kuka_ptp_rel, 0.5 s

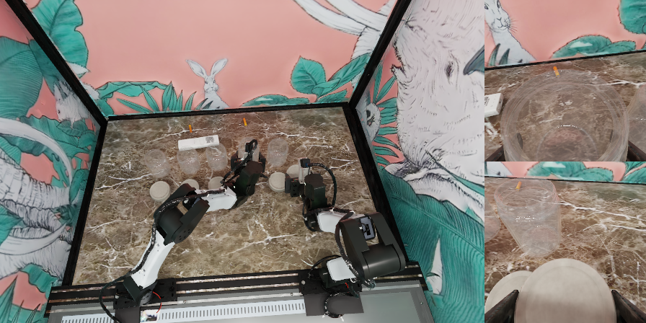R joints 11 85 21 36 4 3, 369 -247 74, 87 9 -48, 10 -99 -2, 83. L joints -53 135 82 31 -41 -13, 471 -68 78, 95 -10 -29, -11 -99 -3, 84. Camera -82 -28 992, 49 -1 -87, -6 -100 -2

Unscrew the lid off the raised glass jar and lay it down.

R: PTP_REL {A1 0.04, A2 0.14, A3 -0.08, A4 0.32, A5 0.14, A6 0.09}
R: GRIP(65.2)
L: PTP_REL {A1 0.00, A2 0.12, A3 0.03, A4 0.33, A5 -0.15, A6 0.35}
L: GRIP(65.0)
